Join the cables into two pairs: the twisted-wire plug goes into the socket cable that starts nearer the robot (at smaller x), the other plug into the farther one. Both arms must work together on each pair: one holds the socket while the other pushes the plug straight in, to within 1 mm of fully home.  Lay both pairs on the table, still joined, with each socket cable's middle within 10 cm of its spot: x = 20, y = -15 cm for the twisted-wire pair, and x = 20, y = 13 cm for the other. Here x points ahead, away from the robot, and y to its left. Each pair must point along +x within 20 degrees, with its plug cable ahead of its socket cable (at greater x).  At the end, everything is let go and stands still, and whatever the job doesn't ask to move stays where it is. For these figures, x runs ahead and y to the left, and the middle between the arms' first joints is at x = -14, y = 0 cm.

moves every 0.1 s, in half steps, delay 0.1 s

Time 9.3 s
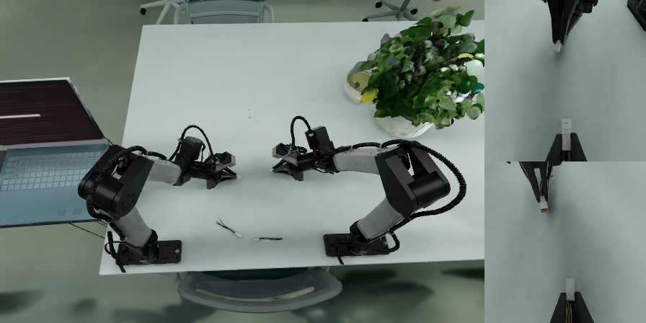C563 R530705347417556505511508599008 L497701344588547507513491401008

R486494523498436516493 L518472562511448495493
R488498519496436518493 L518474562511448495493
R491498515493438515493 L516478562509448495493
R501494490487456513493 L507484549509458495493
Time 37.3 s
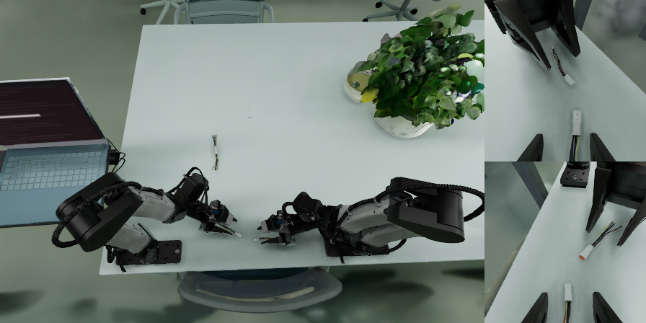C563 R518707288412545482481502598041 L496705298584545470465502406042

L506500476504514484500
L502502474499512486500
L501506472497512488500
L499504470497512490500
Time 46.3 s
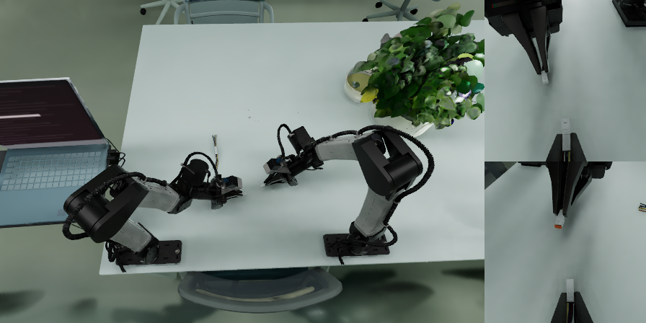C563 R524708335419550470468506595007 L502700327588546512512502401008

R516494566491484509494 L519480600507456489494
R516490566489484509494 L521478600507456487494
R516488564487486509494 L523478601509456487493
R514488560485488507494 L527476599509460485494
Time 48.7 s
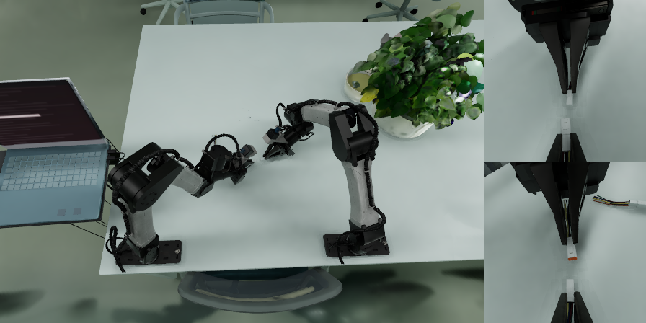C563 R525709360422546457456509589007 L512702358575545548552505415008

R496494504 L505484507505500494494
R498496504 L504488502
R500496504 L502496500
R500498504
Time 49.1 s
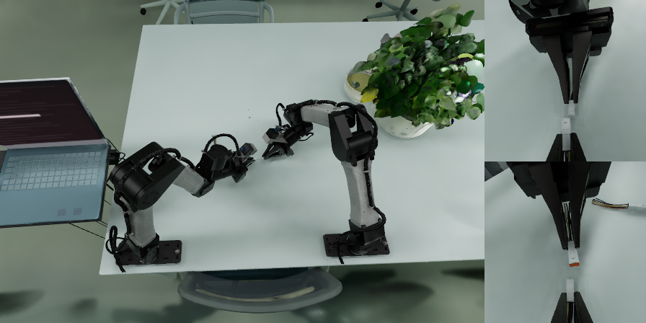C563 R524709360421544457457510590007 L512700359576542550553505415008

R500498504
hold
hold
hold
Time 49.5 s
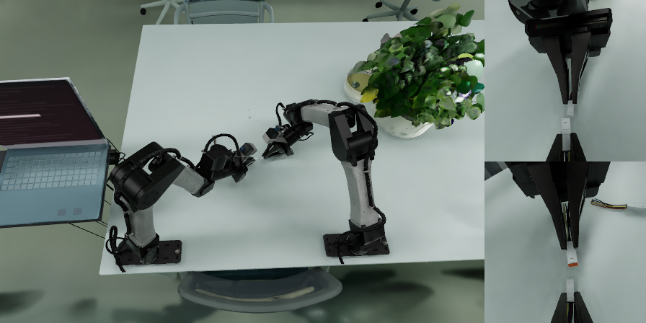C563 R524709361421544457457509590007 L512700359576541550553505415008

hold
R500492502 L498500500
R498486502 L498500500498504500494
R496480504502498500494
R496482500 L498500500496504498494
R496480498 L500500496496506498494
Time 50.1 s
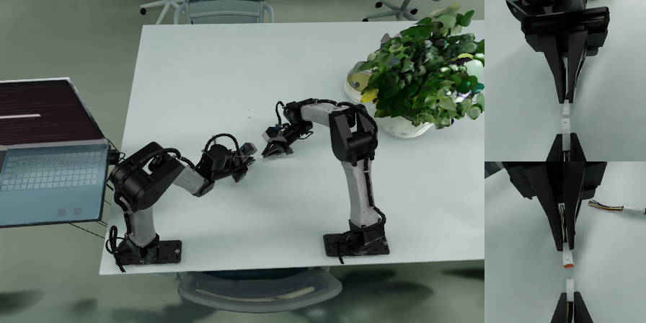C563 R523707362421545459456506590007 L513700359577541550552505415008

R499480492498496500494 L500502496494508497494
R499476492 L498502498494508497494
R501480490 L496502500494506497494
R503486488 L494506499494504499494
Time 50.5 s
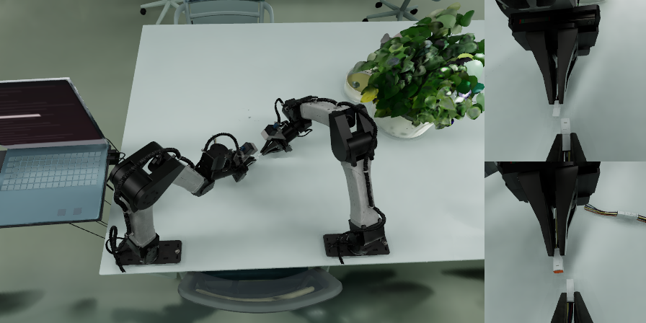C563 R522706363421545459456505590007 L513699359578540548551504414008

R503490486 L494508497494504499494
R503490488 L496508498494504499494
R503490488 L498506498
R503490488 L498506498
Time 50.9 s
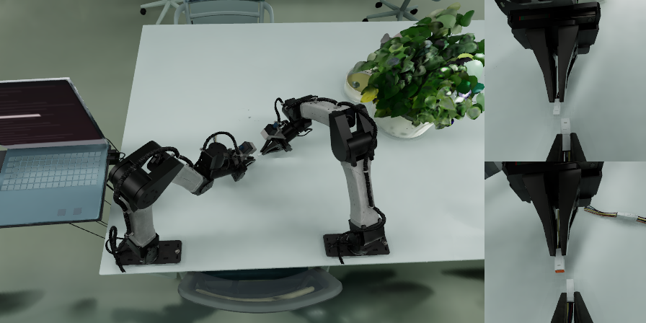C563 R522705363421545458456505590007 L513699359579541546549502413008

R503492488 L500506498
R503492492 L498504500
R502494496 L498504502
R502494498 L498504502
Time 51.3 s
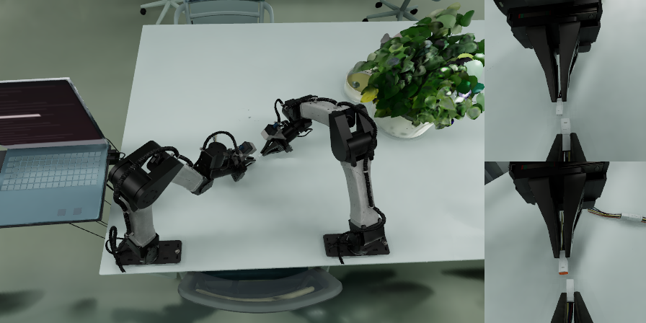C563 R522705362422544457455507589007 L513700358580541545548501412008

R500496500
R500496502
R500496502
R500496502
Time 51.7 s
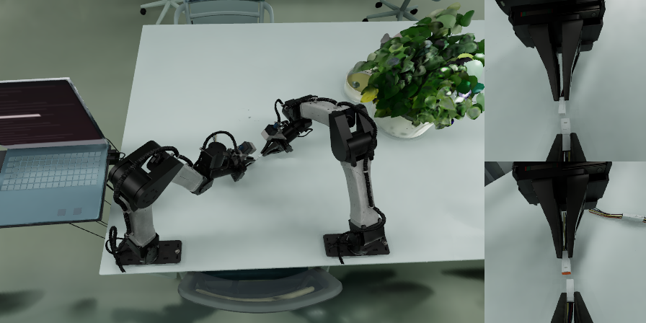C563 R523705361422544456455508589007 L512700359579541545549501413008

R500496502
R500496502
R500496502
hold
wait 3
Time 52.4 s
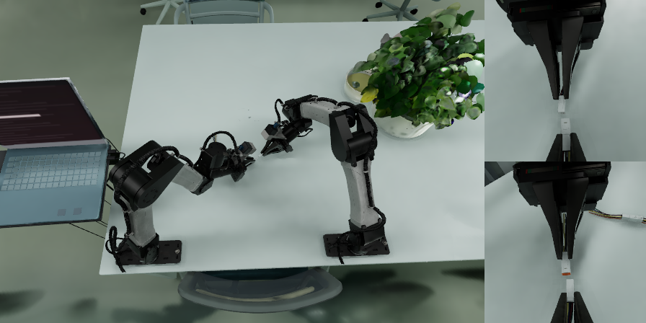C563 R523704361422544457455507589007 L512700359579541545549501413008

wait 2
R500502498
R498504496
R497504494
R497508492498498498494
R497510492
R499512492
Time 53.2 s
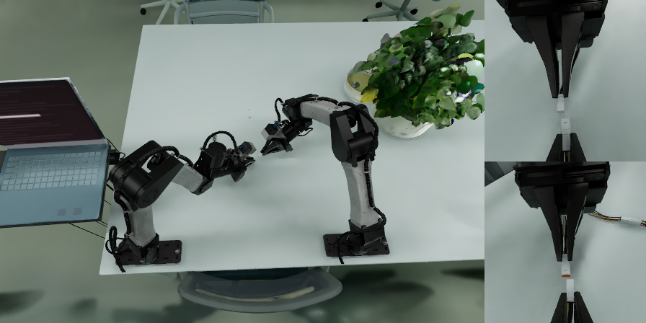C563 R522704361422544457455506589007 L512700359579541545549501413008

R499512494
R501512494
R501512494
R501512494
R501512494
R502512496
R502512496
R502510498
R502510498
R502508500
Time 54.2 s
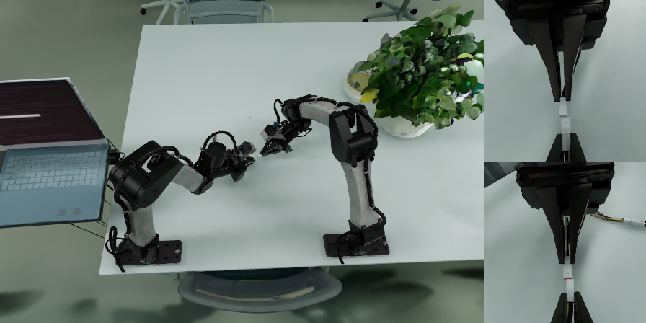C563 R522704361422544456454507589007 L512700359579541545549501413008

R502508500
R502508500
R502508500
R500508500
R500508500
R500506500
R500506500
R500506500
R500504500
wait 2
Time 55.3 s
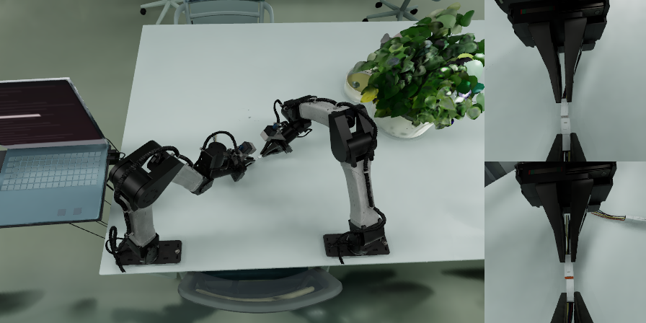C563 R522705360422545456454508588007 L512700359579541545549501413008

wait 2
R496500498
R493500493500498500494
R489500491
R485498489500494502494
R485496489
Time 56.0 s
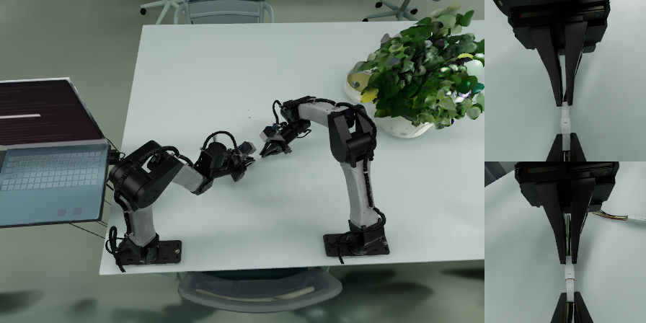C563 R521705360423545455453508588007 L512700359579541544549501413008

R487496487
R483494486500494502494 L502496500
R479494486 L502496500
R477494484 L502496500
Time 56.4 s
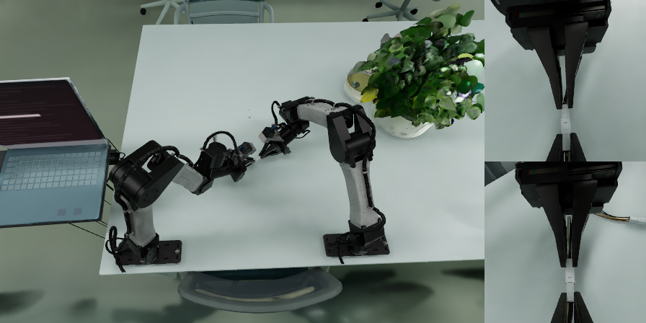C563 R521706359423545455453508588007 L512701358579542544549500413008

R473494483500494502494 L502494500
R471494483500494502494 L502494502
R470492481500494504494 L502492502
R470492481500494504494 L504490502
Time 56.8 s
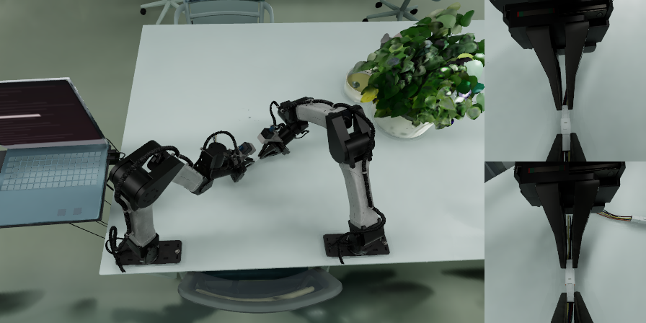C563 R520706359424546455452507587007 L512702358579543544549500413008

R472490481497494506494 L504488502
R474488481497496506494 L506488501
R476488482497496506494 L506488501506500497494
R476488482497496506494 L506488501506500497494
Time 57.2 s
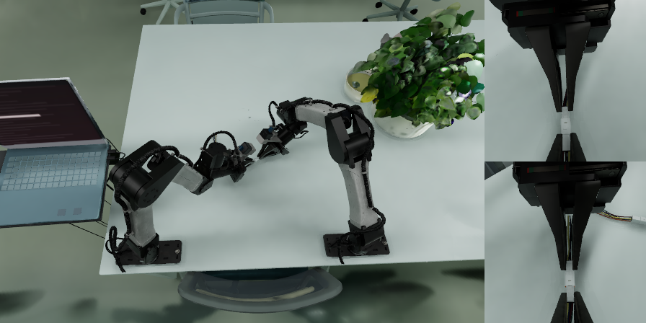C563 R519707359424547455452507587007 L512702359578544544549500413008

R478488482497496506494 L504488502
R478488480497494506494 L504486502504500496494
R478488480497494506494 L504486502504502496494
R478486480497494506494 L504486502504502496494
R480488480497496506494 L504486502504502496494
R478488480492494503494 L504488502
R476488480486494499494 L504486502504502496494
R476486480480494496494 L506486503504502496494
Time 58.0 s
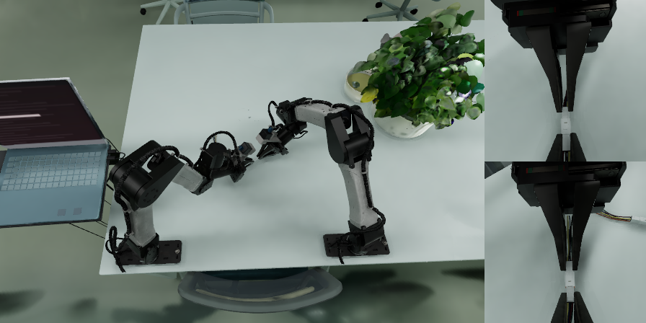C563 R519707359424547455452507587007 L511702359578544545550500413008

R476486480476494494494 L506486501504502496494
R480486476486496499494 L508486499504504496494
R480486474497496506494 L510486497504504496494
R483486472507496511494 L510484497505504494494
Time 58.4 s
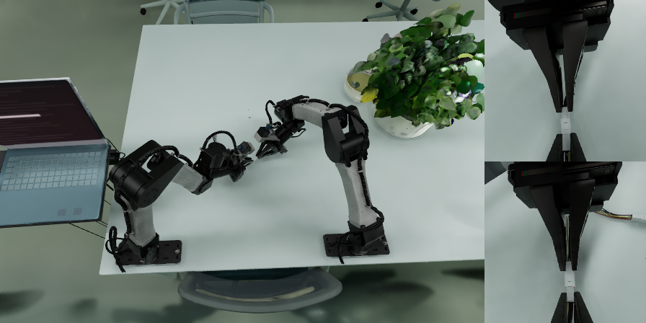C563 R518707360426547452452511587007 L511702359577544546551500414008

R482482474513496515494 L512482497505504494494
R484476480521496516494 L512476503509504493494
R483472486524496518494 L511472509509502493494
R481472486513496511494 L509472511509502493494
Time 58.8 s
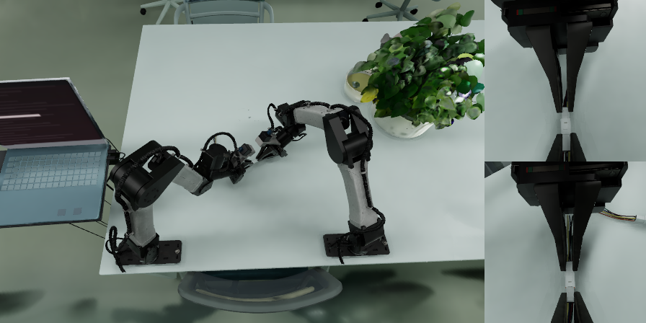C563 R518709358423546455452505587007 L511704358577546544550499413008

R481472488502496504494 L509472511509500493494
R483472488492496499494 L509472511509500493494
R483472490486496497494 L509472511509502493494
R483472488488496497494 L509474511509502493494
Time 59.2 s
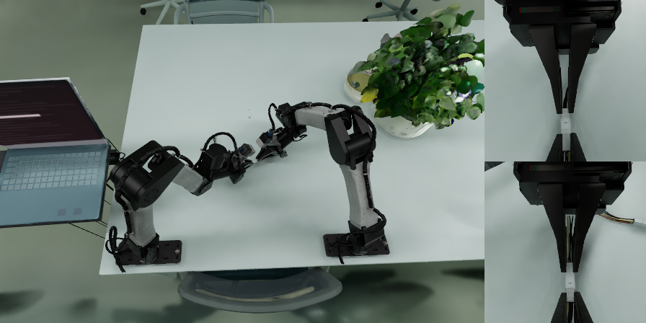C563 R518708358423547457452501587007 L511703358577545544550500413008

R481478484488496501494 L507478507507502495494
R484482480488496501494 L510482503504502496494
R484482480488496501494 L510482503504502496494
R484482480488496503494 L510482503504502496494
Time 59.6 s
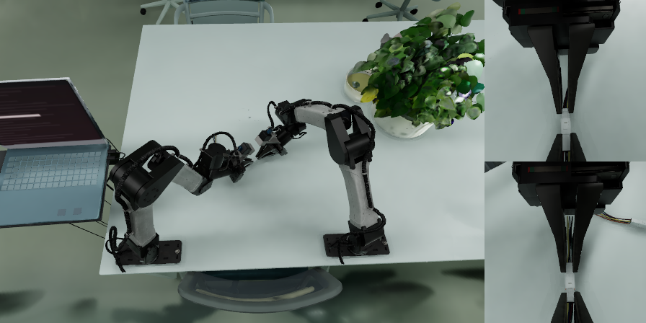C563 R518707359424548456451503587007 L511703359577544546551500414008

R484482480490496503494 L510482503504502496494
R484484480490496503494 L510482503504502496494
R484484480490496503494 L510484503504502496494
R482484478495496506494 L510482503504502496494
R480484478501496510494 L510482503504502496494
R480484478503496510494 L510482503504502496494
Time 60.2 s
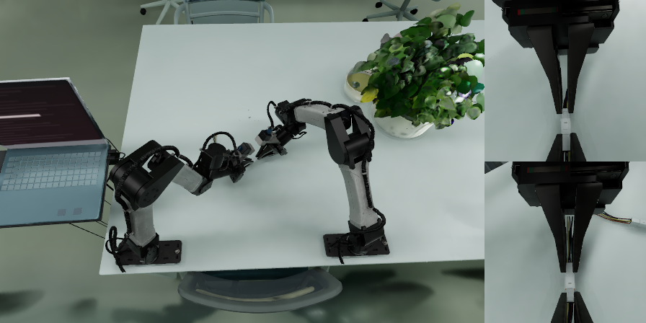C563 R518707359424547456451503587007 L511703359577544545551500414008

R480482478507496513494 L510482503504502496494
R482476480507496509494 L512476505507502495494
R482474482505496507494 L511474507509502493494
R482472482503496506494 L511472507509502493494
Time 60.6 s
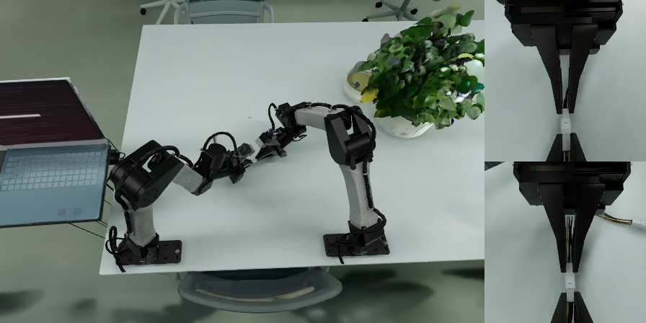C563 R518709358422546457452500588007 L511704358577546545550499414008

R484472482502496504494 L511474507509502493494
R482472482502494504494 L511474507509502493494
R482474482502494504494 L511472507509502493494
R482472482502494504494 L511472507509502493494
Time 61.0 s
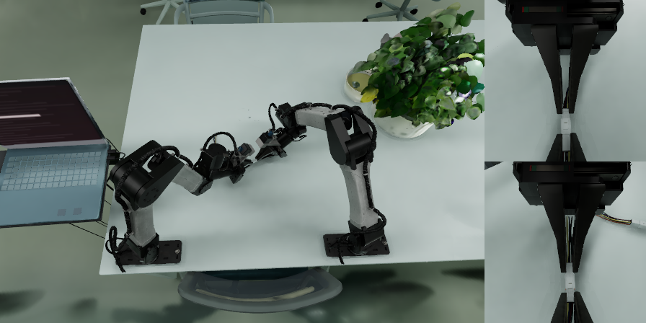C563 R518709358422546458452500588007 L511704358577546545550499414008

R484472482502494504494 L511472507509502493494
R484472482502494504494 L511472507509502493494
R484472482502494504494 L511472507509502493494
R484472482496494502494 L511472507509502493494
R484472482492494499494 L511472507509502493494
R482472482486494495494 L511472507509502493494
R482474482482494494494 L512474505509502493494
R482478480488494501494 L510478505507502495494
R482482478497496508494 L510482501504504496494
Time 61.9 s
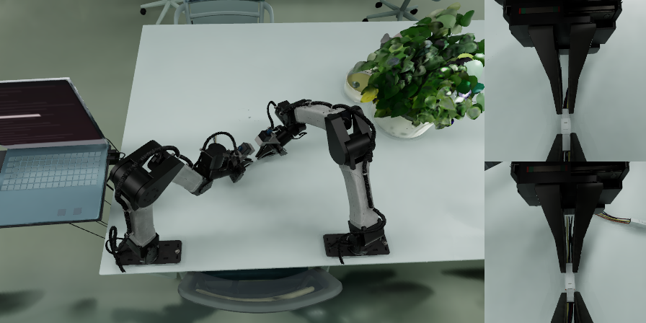C563 R518707359424548457452503588007 L511703359577544546551501414008

R482482476507496515494 L510482501504504496494
R482482476512496517494 L510482501505504494494
R484476478518496518494 L512476503507504495494
R483472484522496518494 L511472509509502493494
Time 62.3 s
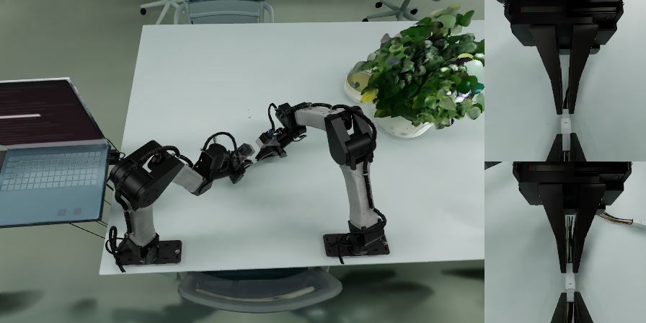C563 R518709358422546459452497588007 L511704358577546544550499413008

R481472484513496513494 L511472509509502493494
R481472486499494506494 L511472511509502493494
R481472486490494501494 L509472511509502493494
R481472486486494499494 L509472509509502493494
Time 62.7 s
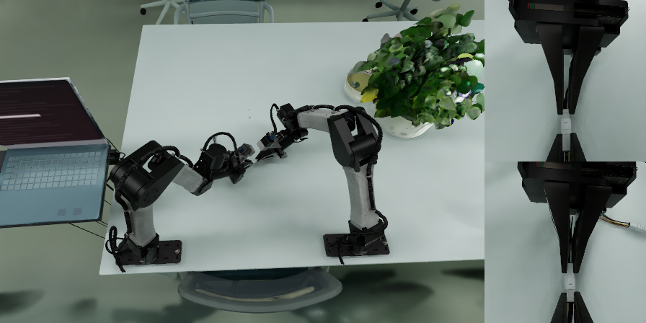C563 R518709358421547461452492588007 L511704358577546544550499413008

R481476484486494501494 L509476509509502495494
R482480482488494503494 L510480505507502495494
R482480480492494503494 L510480503506502497494
R482480480491494505494 L510480503506502497494
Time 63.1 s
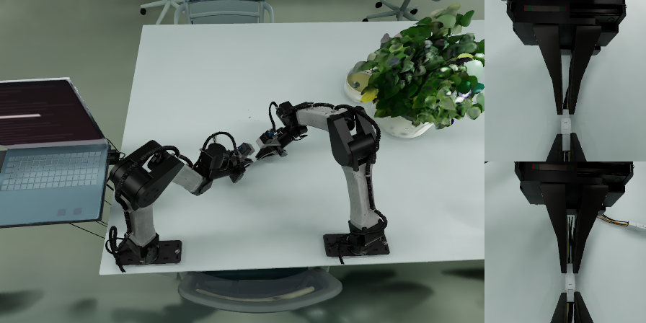C563 R518708359422548460452496588007 L511703359577544545550500414008

R482482480491496505494 L510482503504502496494
R482482480491496505494 L510482503504502496494
R482482480491494505494 L510482503504502496494
R482482480493494505494 L510482503504502496494
R482482480488494503494 L510482503504502496494
R482482480482494498494 L510482503504502496494
R482482480478494496494 L510482503504502496494
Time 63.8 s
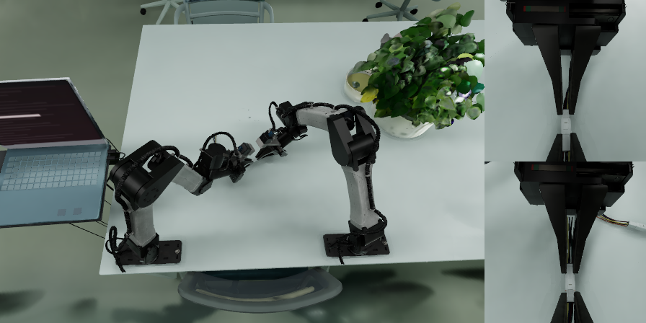C563 R518708359422548459452498588007 L511703359577544545550500414008

R482482480476494496494 L510482503504502496494
R482482480488496501494 L510482503504504496494
R484482478499496508494 L510482503504504496494
R484482478509496515494 L510482501504504496494
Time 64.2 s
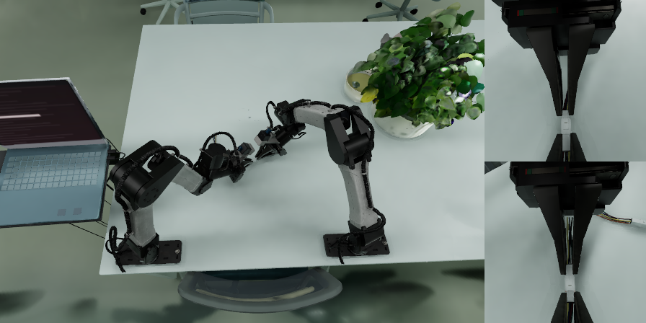C563 R517708359424548456452504588007 L511703359577544546551500414008

R486480479514496517494 L512480501505504494494
R486476483520496518494 L512476505507502495494
R485472487524496518494 L511472509509502493494
R485472489513496513494 L511472511509502493494
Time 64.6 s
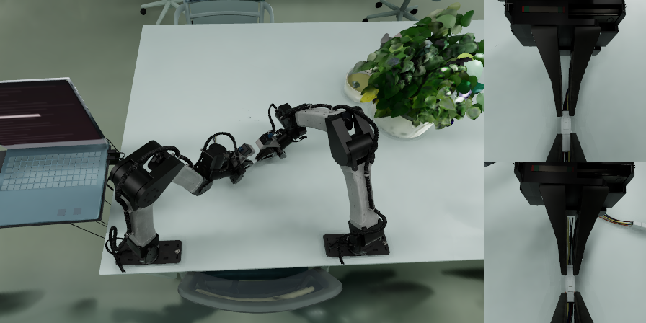C563 R517709358421546459452496588007 L511704358577546544550499413008

R483472490501496506494 L509472511509500493494
R483470490492494501494 L509472511509500493494
R483470490488494499494 L509472511509500493494
R483474488488494501494 L509474511509502493494
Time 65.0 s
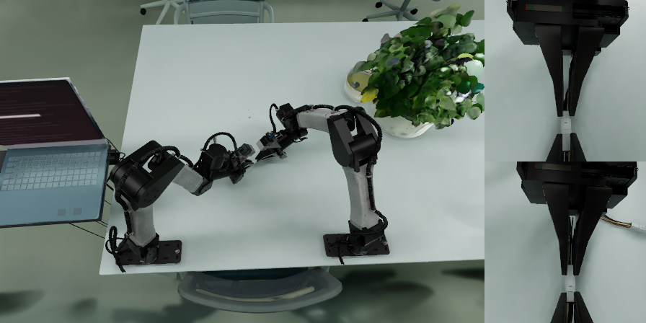C563 R518708358422548460452494588007 L511703358577545545550500414008

R483478484488496503494 L509478507507502495494
R484480482489496505494 L510480505505502494494
R484480482491496505494 L510480505505502494494
R484480482491496505494 L510480505505502494494
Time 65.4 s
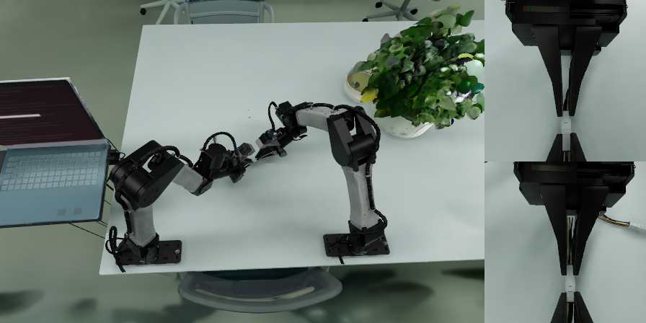C563 R518708358422548460452496588007 L511703358577544545550500414008

R484480482491496505494 L510480505505502494494
R484480482491496505494 L510480505505502494494
R484480482491496505494 L510480505504502496494
R484480482491496505522 L510480505504502496494
R484480482491496505522 L510480505505502494494
R483482484493496505517 L508482505504502496494
R496486500 L504494498
R505492507
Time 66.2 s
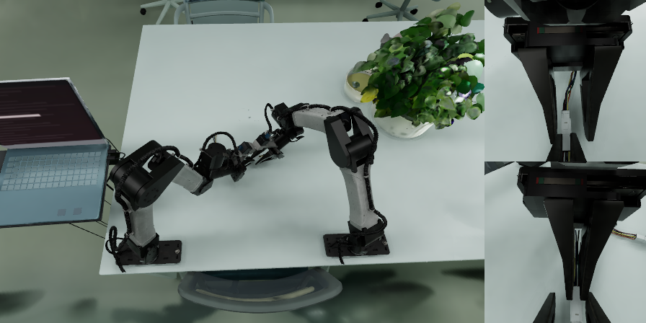C563 R515706355423546456449497586028 L512701359579541546550501413008

R507494507
R519468514498504500514
R530444521498504500514
R526446521500502500508 L496506496
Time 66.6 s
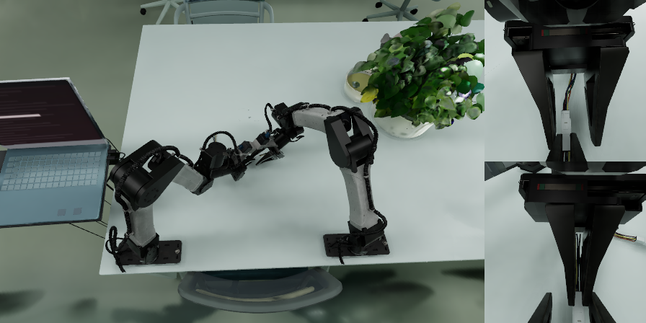C563 R515704355423545455449500586037 L513699360579539546550502413008

R544442528504512500500 L493514491495500506494
R559442530504522496500 L491522489493500505494
R564440528507526495500 L491524489493500505494
R575436519509532493500 L505520494493496505494
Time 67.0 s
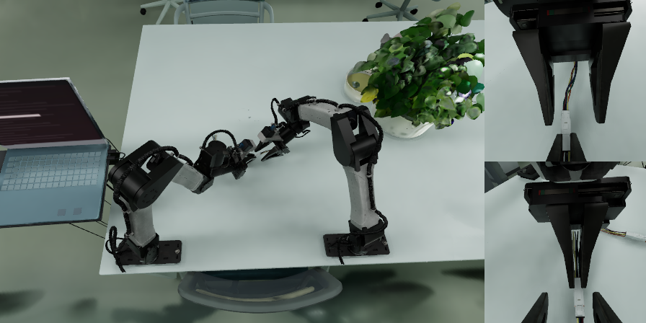C563 R521698358420544459456504590041 L513697360580538547550503413008

R582442508511534493500 L518516500493490505494
R578460501511532491500 L526512502493488505494
R582468508515534489500 L531510515494476503494
R583474510517534488500 L526512525494462501494
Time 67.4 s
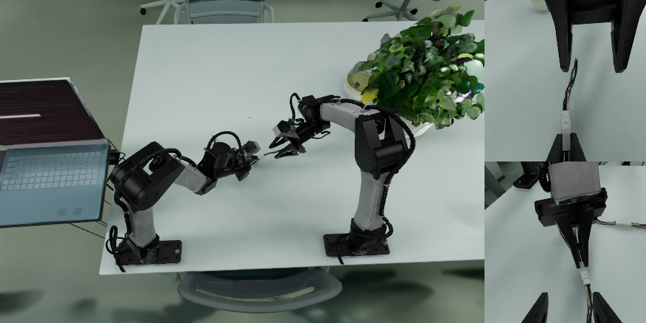C563 R531691355416545469469509595041 L517697359579539547550503414008

R579476510517532488500 L520520524492458501494
R583474510517534486500 L516528526492454503494
R586476506517536486500 L511536529490450503494
R582480504515532485500 L507538531489452505494
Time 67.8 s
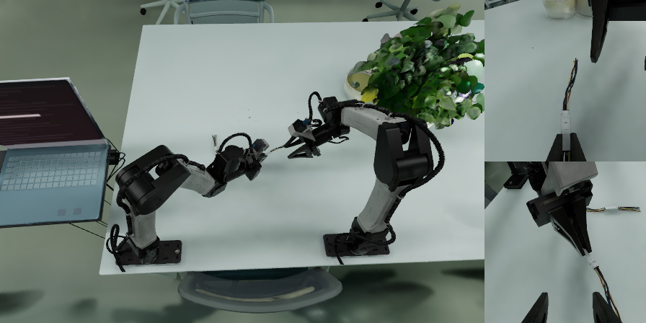C563 R542687353414548482486511598041 L523694360572537558562502422008

R584480502516534483500 L507538529489450505494
R588482500516534483500 L507536529491448505494
R585486494514532483500 L505538527491450505494
R587484494514534483500 L506542525491450505494
